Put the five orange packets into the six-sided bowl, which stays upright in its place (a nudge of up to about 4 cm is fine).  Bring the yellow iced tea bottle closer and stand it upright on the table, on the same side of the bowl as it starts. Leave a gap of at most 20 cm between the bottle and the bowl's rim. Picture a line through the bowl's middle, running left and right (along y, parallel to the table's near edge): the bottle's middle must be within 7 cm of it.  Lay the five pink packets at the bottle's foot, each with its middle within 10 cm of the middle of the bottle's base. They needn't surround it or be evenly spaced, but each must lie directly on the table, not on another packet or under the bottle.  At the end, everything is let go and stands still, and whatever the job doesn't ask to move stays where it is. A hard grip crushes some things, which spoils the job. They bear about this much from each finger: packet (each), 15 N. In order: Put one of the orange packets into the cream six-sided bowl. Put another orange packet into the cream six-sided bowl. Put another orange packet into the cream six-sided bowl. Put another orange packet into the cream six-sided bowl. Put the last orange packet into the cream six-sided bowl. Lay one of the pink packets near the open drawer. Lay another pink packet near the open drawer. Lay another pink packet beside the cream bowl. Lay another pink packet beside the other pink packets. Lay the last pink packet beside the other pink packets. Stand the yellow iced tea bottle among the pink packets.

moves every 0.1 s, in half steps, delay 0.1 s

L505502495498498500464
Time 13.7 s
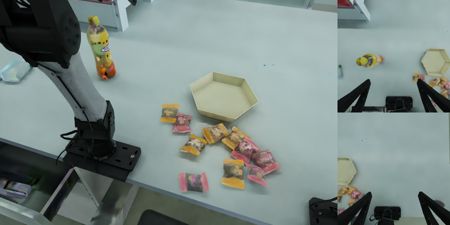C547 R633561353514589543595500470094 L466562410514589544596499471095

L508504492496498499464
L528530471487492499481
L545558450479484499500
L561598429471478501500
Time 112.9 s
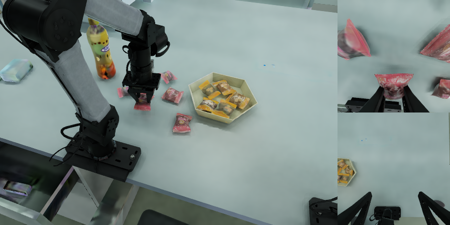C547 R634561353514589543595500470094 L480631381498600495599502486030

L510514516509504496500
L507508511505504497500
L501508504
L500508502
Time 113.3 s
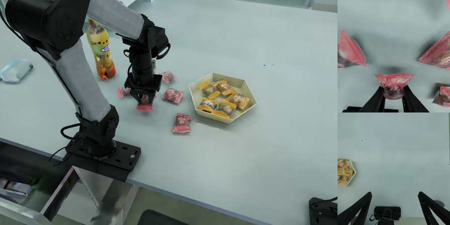C547 R634561353514589543595500470094 L481633383500600499599500485030

L500508500
L500506498
hold
hold
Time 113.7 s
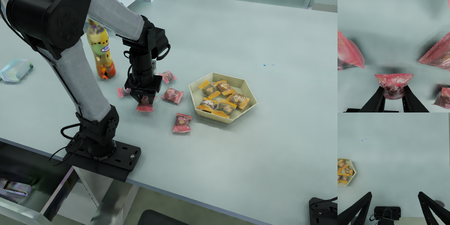C547 R634561353514589543595500470094 L481633384500600499599500484030

hold
hold
L500500500500500500514
L500500500500500500514
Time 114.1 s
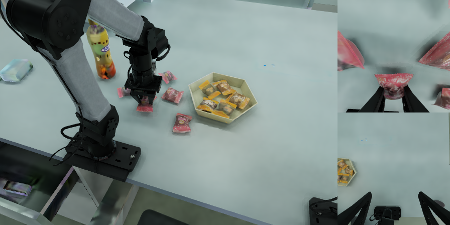C547 R634561353514589543595500470094 L481634384500600500599500483033

L500498500500500500509
hold
hold
hold
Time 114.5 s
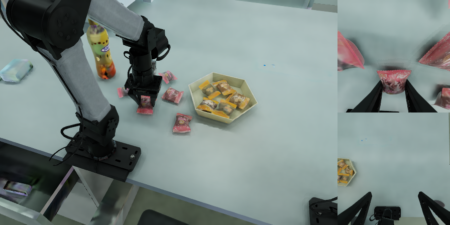C547 R634561353514589543595500470094 L481634384500600500599500483044

L500474500
L500448500
L504410499
L510382500
L537402473
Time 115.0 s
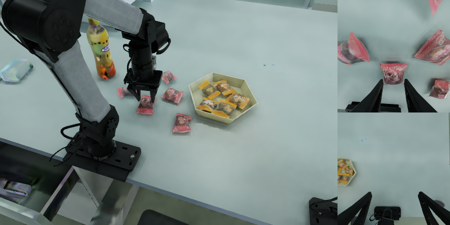C547 R634561353514589543595500470094 L481626384500600500599500483044

L560436442495498503500
L591474410491496506515
L610488403495488505515
L612510417499482502508
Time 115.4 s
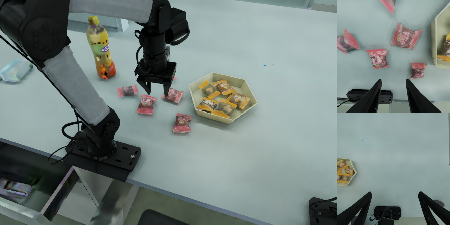C547 R634561353514589543595500470094 L493617376500600500597500476054

L603526434500478502500
L570538466502474500500
L549538490503478495500
L530524505504482493500
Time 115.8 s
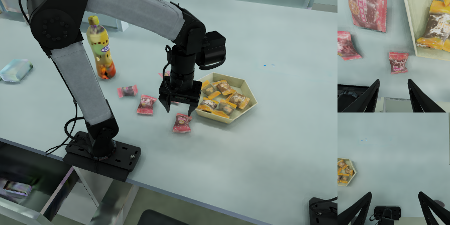C547 R634561353514589543595500470094 L506621363496600498597504476058

L515518504503488495500
L509510502503492497500
L504506501502494500500
L502504500
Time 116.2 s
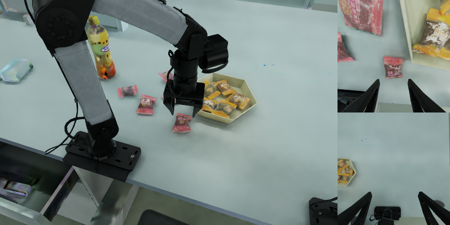C547 R634561353514589543595500470094 L510624364499600499599501483058

hold
hold
hold
hold
